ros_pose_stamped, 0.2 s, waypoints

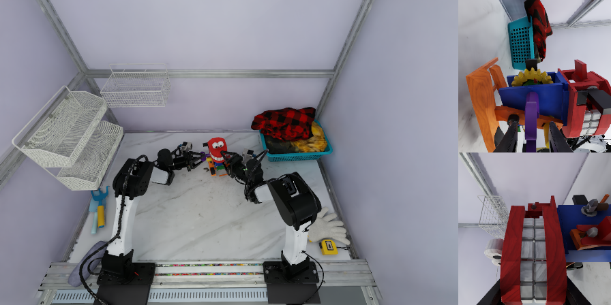R 431 -51 170, 72 69 -4, -3 -3 -100, 53. L 487 51 91, 26 -97 3, -6 2 100, 31. Camera -105 -70 883, 62 -1 -79, -1 -100 1
right_pose: {position: {x: 0.4309, y: -0.0514, z: 0.1695}, orientation: {x: -0.663, y: 0.282, z: -0.271, w: 0.639}}
right_gripper: {position: 0.0534}
left_pose: {position: {x: 0.4866, y: 0.0512, z: 0.0905}, orientation: {x: 0.693, y: 0.073, z: 0.111, w: 0.709}}
left_gripper: {position: 0.0307}

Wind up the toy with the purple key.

right_pose: {position: {x: 0.4309, y: -0.0516, z: 0.1800}, orientation: {x: -0.651, y: 0.271, z: -0.283, w: 0.650}}
right_gripper: {position: 0.0120}
left_pose: {position: {x: 0.4953, y: 0.0498, z: 0.0904}, orientation: {x: 0.696, y: 0.057, z: 0.102, w: 0.708}}
left_gripper: {position: 0.0301}
